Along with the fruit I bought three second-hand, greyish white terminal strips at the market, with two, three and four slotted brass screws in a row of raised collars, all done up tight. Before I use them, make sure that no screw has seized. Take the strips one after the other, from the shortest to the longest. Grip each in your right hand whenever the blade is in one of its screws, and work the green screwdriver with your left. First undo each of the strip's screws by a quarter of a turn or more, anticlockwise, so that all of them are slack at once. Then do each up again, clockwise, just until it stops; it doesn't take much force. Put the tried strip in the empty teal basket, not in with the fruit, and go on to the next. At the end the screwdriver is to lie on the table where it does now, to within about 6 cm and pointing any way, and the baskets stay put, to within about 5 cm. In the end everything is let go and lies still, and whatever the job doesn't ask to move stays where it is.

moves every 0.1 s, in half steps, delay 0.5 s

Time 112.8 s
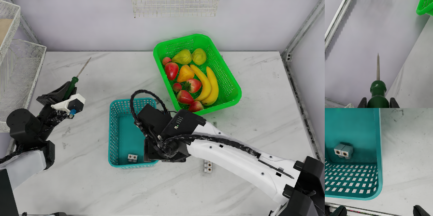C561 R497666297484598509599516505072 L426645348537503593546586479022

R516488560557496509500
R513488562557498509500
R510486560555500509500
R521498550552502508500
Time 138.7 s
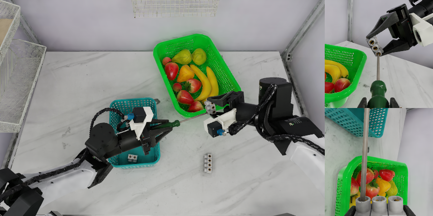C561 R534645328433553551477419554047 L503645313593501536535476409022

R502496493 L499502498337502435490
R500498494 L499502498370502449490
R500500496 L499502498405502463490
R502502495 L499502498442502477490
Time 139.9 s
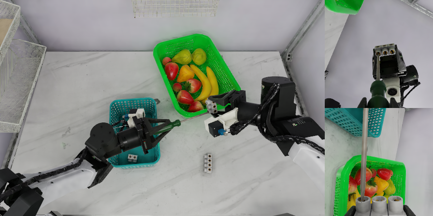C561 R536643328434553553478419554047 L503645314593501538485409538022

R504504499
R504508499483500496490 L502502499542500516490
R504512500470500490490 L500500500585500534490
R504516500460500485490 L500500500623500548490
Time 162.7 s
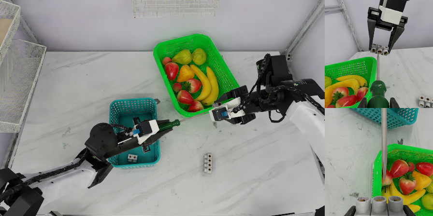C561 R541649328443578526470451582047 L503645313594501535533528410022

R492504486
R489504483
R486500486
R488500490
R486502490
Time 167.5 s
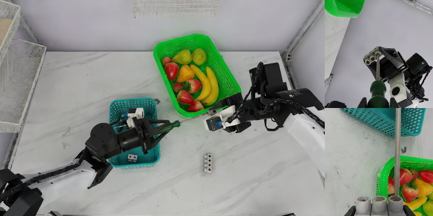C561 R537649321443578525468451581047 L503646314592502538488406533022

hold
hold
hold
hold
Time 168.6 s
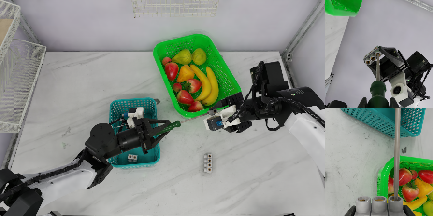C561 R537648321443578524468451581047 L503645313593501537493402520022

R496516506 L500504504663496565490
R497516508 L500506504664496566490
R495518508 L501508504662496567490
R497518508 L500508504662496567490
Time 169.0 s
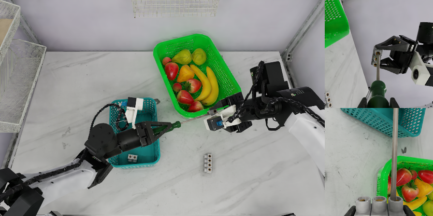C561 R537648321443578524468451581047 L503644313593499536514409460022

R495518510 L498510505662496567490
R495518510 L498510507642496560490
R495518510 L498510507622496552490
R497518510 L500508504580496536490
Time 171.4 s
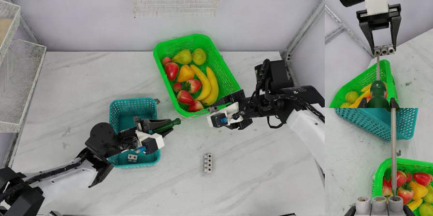C561 R537647323437574524470448580047 L504644313594500534525566429022

R477484513554494518490 L496512500347500446490
R475482514553492521490 L496510501387498461490
R475478514555490522490 L496510501427498476490
R475472512558490523490 L496508501462498489490
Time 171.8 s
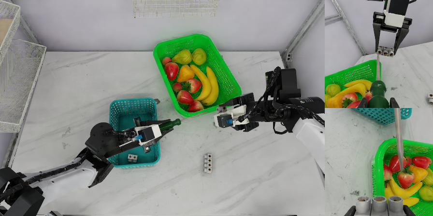C561 R545652325441571539480440578047 L504644313594500534533525409022

R474468510560490522490 L496506501478498493490
R473464508548490518490 L496506501488496496490
R474460505535488513490 L496506501491496499490
R476462505526488507490 L496506501
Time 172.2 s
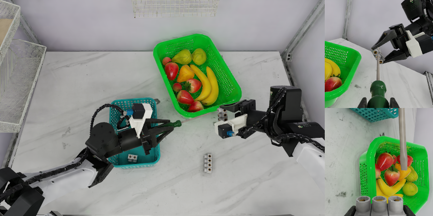C561 R545654326438557554485424563047 L504644313594500534532465412022

R478474498517490506490 L496504501
R480484493512490504490 L496502501
R481488490510490503490
R483494489507492502490
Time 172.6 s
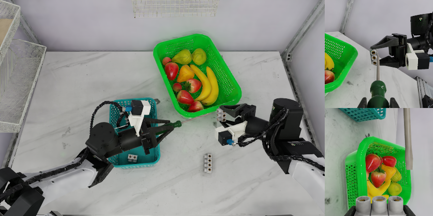C561 R544654328434542563491413548047 L504644313594500534530457415022

R486496492505494502490 L498496501
R492500495 L500494500
R494500496 L500494500
R497502497 L499496498
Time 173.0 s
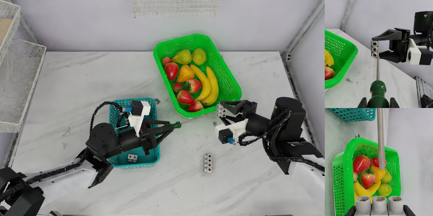C561 R544651329433537564492410544047 L504645312594501534531455416022

hold
hold
hold
hold
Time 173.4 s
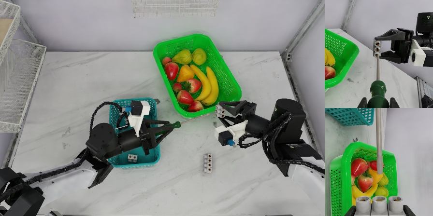C561 R542650328431535564492409541047 L504645313594501535532455416022

hold
R493498498
R488496496
R485496495
R490496497
R496500500497506497490
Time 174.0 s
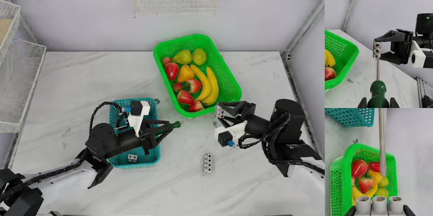C561 R542650328431534563492409541047 L504645313594501535532456416022

R496502500497506497490
R496502500497506497490
R498504501497506497490
R503506503497506497490
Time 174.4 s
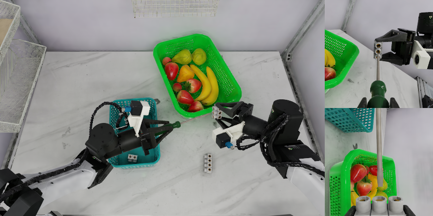C561 R539649326429534562491409540047 L504645313594501535532456416022

R506508504497506497490
R506508504497506497490
R506508504495506498490
R506508504495506498490
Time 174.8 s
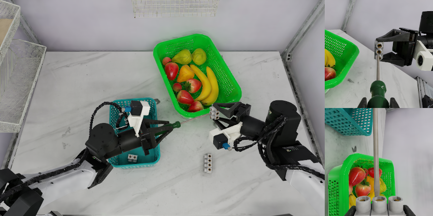C561 R537648325429533562491408539047 L504645313594501535532456416022

R505508502
R504504500
R503502501
hold
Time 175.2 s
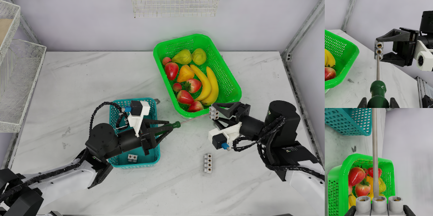C561 R537648326430534563491409539047 L504645313594501535532456416022

hold
R498496501
R498496501
R498496501
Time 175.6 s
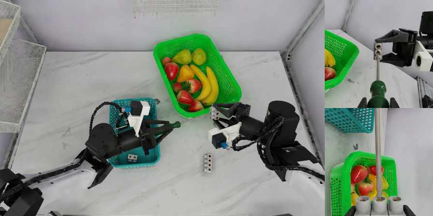C561 R538649326431536563491410542047 L504645313594501535532456416022

R501496502
R501496502
R501496502
R501496502
R495496498503498501490
R488496496503496501490
R483496494503494501490
R482496492503492501490
R488496496
R493496498
R493496498
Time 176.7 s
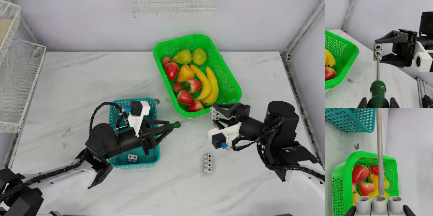C561 R537649326431536563491410542047 L504645313594501535532456416022

R495496498
R495496498
R495496498
R495496498
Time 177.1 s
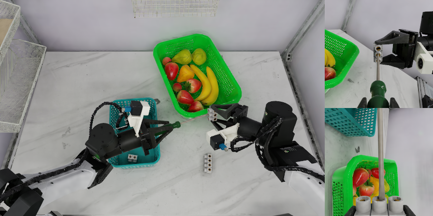C561 R536649325430536562490410542047 L503645313594501535532456416022

R495496498
R496496500
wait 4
R496502501 L501500502545500517490
R495502504 L501500502590500534490
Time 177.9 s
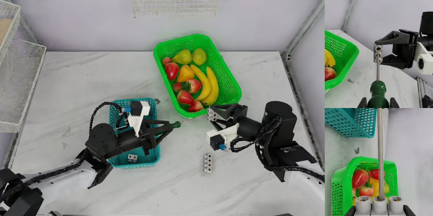C561 R535649325429535561490409541047 L503645313594501535532456416022

R496502506 L501500502625500549490
R495504508 L501502502643500557490
R495502508 L501504502654500562490
R495500508 L501504502659500564490
R496498506 L501502502661500565490
R496498506 L501504502661500565490
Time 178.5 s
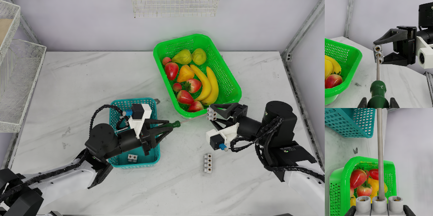C561 R535649325429535562491409540047 L504645313594500535534479408022

R497498503 L501502502661500565490
R497498503 L501502504661498563490
R498500501 L501502504643498557490
R497502499 L500502504628498550490
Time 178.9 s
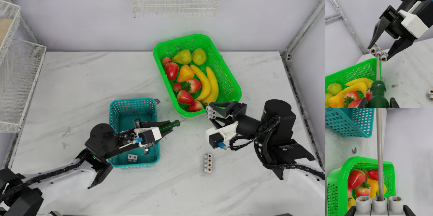C561 R535648326429534562491409540047 L504645312594502534528554420022

R499504498493502498490 L500502504585498534490
R502508499493502498490 L500502504553498521490
R517510504491506499490 L501502502523500510490
R529510508491510499490 L501504502508500505490
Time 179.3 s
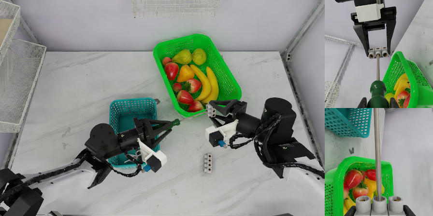C561 R534647327429533562491408538047 L504645312594503534500600493022

R537512512489514500490 L501504502501500502490
R539512513489514500490 L501504502498500501490
R544512515489516500490 L500504504496500500490
R548512518489518500490 L498504505494500500490
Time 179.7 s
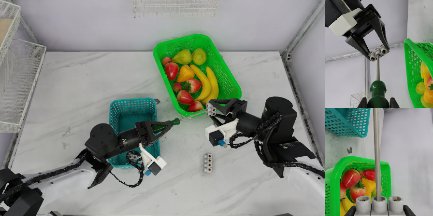C561 R534646327429532562490407536047 L504645313594503535489597523022

R546514519489520500490 L498504505
R546514521489522498490 L496506506
R545514522490522497490 L497506508
R545514522490522497490 L497506508
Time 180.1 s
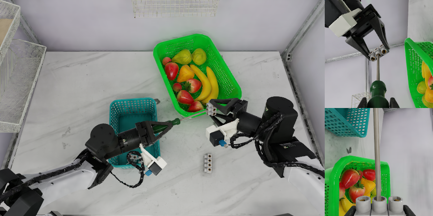C561 R535645327428532562490407536047 L504645312593502535489597523022

R545514522490522497490 L497506508
R545514522490522497490 L497506508
R542514521498522501490 L496506506456498486490
R541514519508522503490 L496506506416498470490
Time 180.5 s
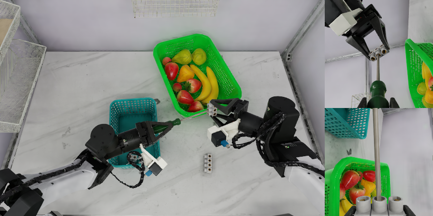C561 R535645327427531561491407536047 L504645312594502535489597522022

R541512519515522507490 L494508507383498456490
R539510517522522509490 L494508507364498451490
R515496505530510510490 L499508503355500445490
R505486502532506511490 L502508499351500445490
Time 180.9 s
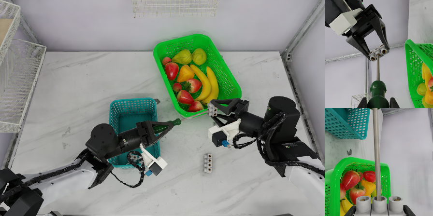C561 R535645327426531560491407537047 L504644312594502535490597520022

R505484502535504513490 L502508499348500444490
R505486502535504513490 L502508499348500442490
R504486500535502513490 L502508499346500443490
R503480497535502514490 L502508499346502443490
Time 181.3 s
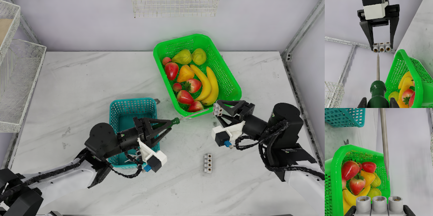C561 R540648328431524568497405531047 L503644313594502535511593465022

R502474495537500514490 L501508497348502442490
R501472491540500515490 L502508499348502442490
R503470490540500515490 L502508499348500444490
R502470489540502515490 L502508499348500444490
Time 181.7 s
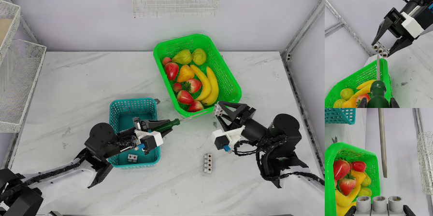C561 R541649329431512572503402518047 L504644313594501534531543415022

R502466489532502511490 L502508499388500459490
R503466486524502508490 L502508499429500476490
R502470489517502506490 L502508499462500489490
R503484490510502503490 L502508499479500495490
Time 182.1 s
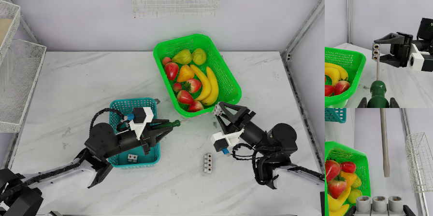C561 R541650329431498572508400505047 L503644313594500535533469411022

R502496493 L502508499489500498490
R502502493 L502508499491500499490
R502504495 L502506499
L502508499
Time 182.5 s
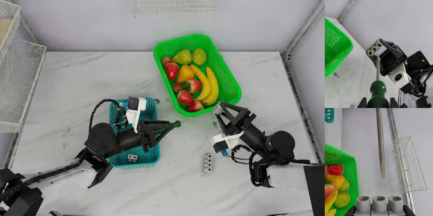C561 R541646329431486571512401493047 L503644313594499535525430433022

R502496499 L502506499
R502494499 L502504499
R502494499 L502504499
R503494501
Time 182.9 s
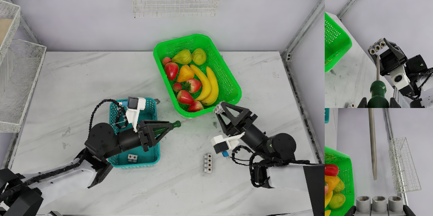C561 R541646328431486571512401492047 L503644313594500535523426437022

R500494500
R500492500
R500492500
R502492499
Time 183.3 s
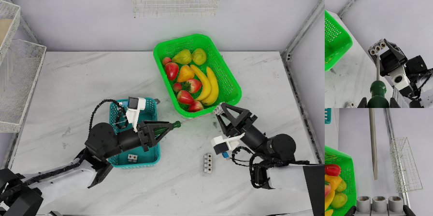C561 R541647328431486571513401493047 L503644313594500535524426437022

R499492498
R493488494
R488484492
R487482488
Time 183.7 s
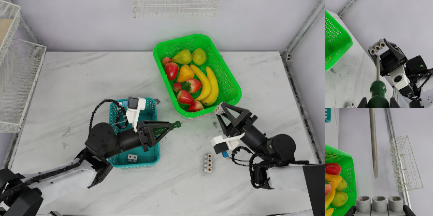C561 R542647328432486572513401493047 L503644313594500535524426437022

R486482486
R489490489
R491496493
R488500492
R490504495493500498490
R493514498490500497490
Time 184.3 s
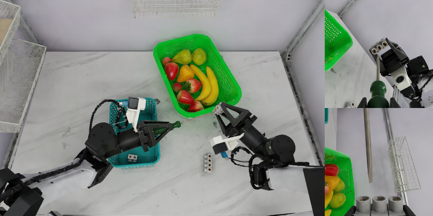C561 R540644327432483571513401490047 L503645313594500535524426437022

R497526503488502496490
R498528505486502497490
R497528503486500497490
R498526505488500496490
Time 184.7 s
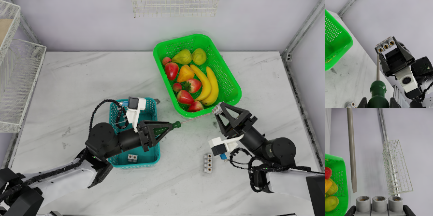C561 R539640325432480570515402486047 L503645313594500535524426437022

R497526503488500496490
R497526503488500496490
R498524505488500496490
R500520504489500498490
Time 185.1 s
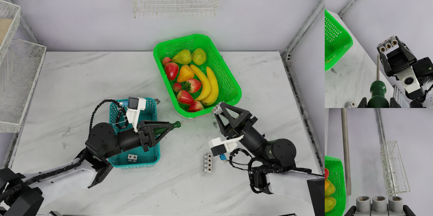C561 R539640325432479571515402485047 L503645313594500535524426437022

R500516504491500499490
R501508502
hold
hold
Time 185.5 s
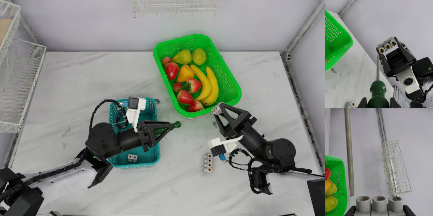C561 R538642325432481571514402488047 L503645313594500535524426437022

hold
hold
hold
R495496498
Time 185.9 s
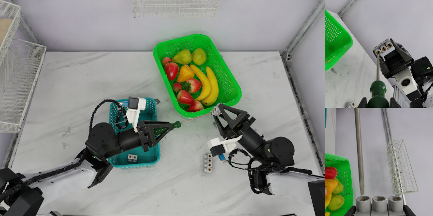C561 R538644325432485572513401491047 L503645313594500535524426437022

R490498495502496499490
R485498493
R485500493502494499490
R487500494
R495500498
R495500498
R495500498
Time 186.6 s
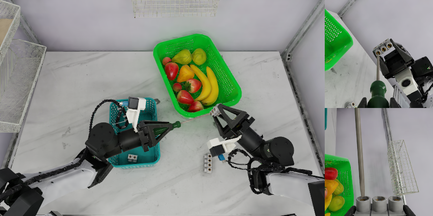C561 R538644325432485571513401492047 L503645313594500535524426437022

R495500498
R497500497
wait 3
R496502501 L500500500545500517490
R497502503 L500500500590500534490
R498502507 L500500500627500548490
R497500508 L500498500645500556490
R497496510 L500498500655500559490
R496492512 L498496501660500562490
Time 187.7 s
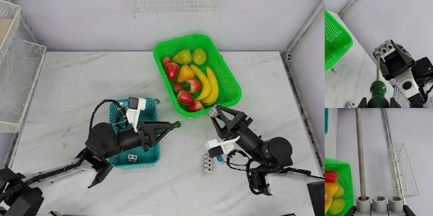C561 R536644324430485570513401492047 L503645313594500535525428435022

R494490513 L498496501664498562490
R494488513 L499496503664498562490
R496486512 L497496503664498562490
R495484510 L496496506664498562490
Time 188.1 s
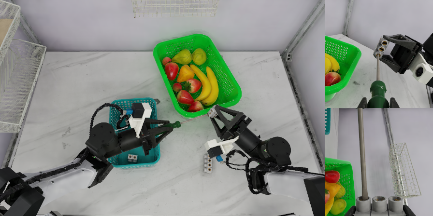C561 R536645325430485570513401492047 L504645313594501534533477408022

R495484510 L497496503642496553490
R495486508 L497496503619496545490
R498490507 L498496505579496528490
R499492509 L496496506549496516490
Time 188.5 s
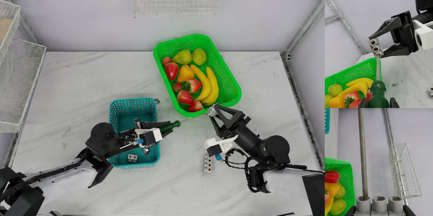C561 R536645326430485570513401492047 L504646312594503533523565427022

R511494511496504501490 L496496506524496508490
R518494514496506501490 L497496503511496502490
R526496518494508502490 L497498503507496502490
R526498518494508502490 L497498503503496501490
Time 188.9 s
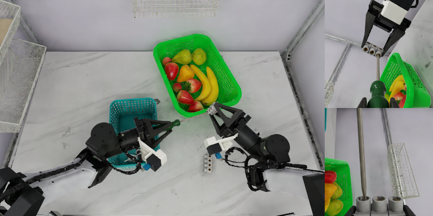C561 R535644327430484570513401490047 L504646312594504533504597478022

R531498520494510502490 L496498506500496500490
R534498523494512502490 L497498503497496499490
R540498526493514505490 L495498504495496498490
R545498530493518505490 L496498506495496498490
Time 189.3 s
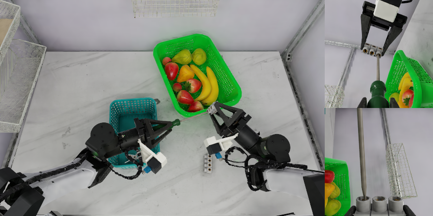C561 R536643327430483570512401489048 L504645312594503533503599483022

R544498531493518505490 L494498507495496498490
R542498531493518505490 L494498507
R542496531493520505490 L492498507
R542496531493520505490 L492498507
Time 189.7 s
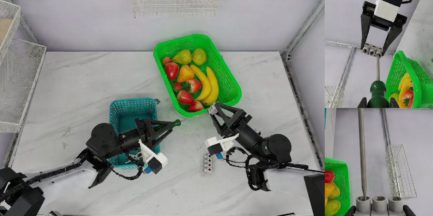C561 R536643326429484569512401488048 L504645312594503533503598483022

R542496531493520505490 L492498507
R542496531494520507490 L492498507
R539496530494520507490 L492498507
R541496529494520507490 L492498507457496482490
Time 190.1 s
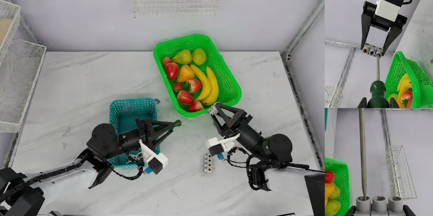C561 R536643326429484568511401488048 L505646312594503533503598481022

R542496531494520507490 L492498507412496465490
R539496530494520507490 L492498507420496468490
R529494525496516506490 L495498504445498478490
R498494507 L500498496470502488490
